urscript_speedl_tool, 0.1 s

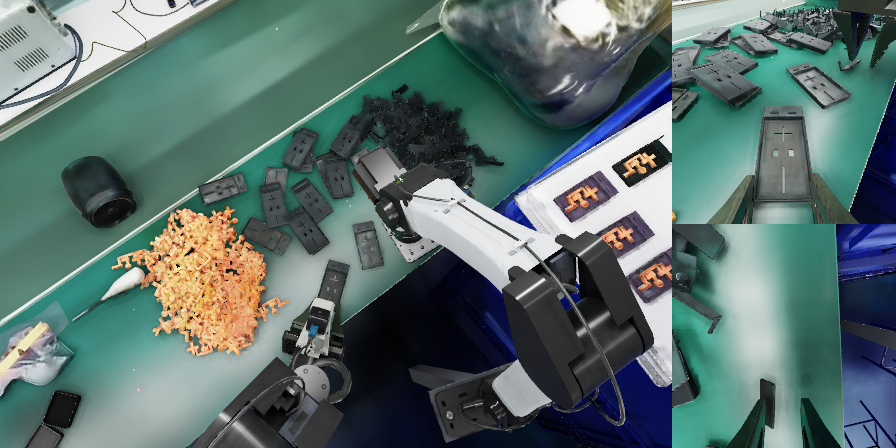R 134 755 196, 21 98 7, 49 -4 -87, 27. L -20 768 70, 26 38 89, 96 -1 -27, 41. Camera 779, 0 96 28, 100 0 0

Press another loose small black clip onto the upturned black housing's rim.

speedl(in_tool([-0.010, -0.031, -0.028, 0.06, -0.03, 0.01]), a=5) # right
rq_move(184) # right
speedl(in_tool([0.000, 0.000, 0.000, 0.00, 0.00, 0.00]), a=5) # left
rq_move(172) # left
